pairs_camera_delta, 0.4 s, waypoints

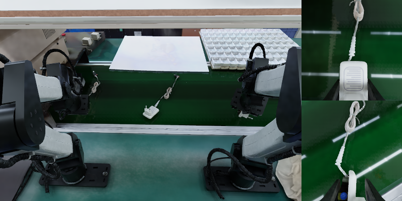R 355 26 705, 31 27 91, 85 34 -40, 39. L -264 31 726, 3 22 97, 100 0 -2, 39. Camera 554, -2 -73 -69

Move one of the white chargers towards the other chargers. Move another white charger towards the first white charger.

R: position x=+0 y=-3 z=-1 rotation rx=+0.1 ry=+0.4 rz=-0.2 grip=-34 | L: position x=+0 y=-3 z=-1 rotation rx=+0.1 ry=+0.1 rz=+0.0 grip=-15
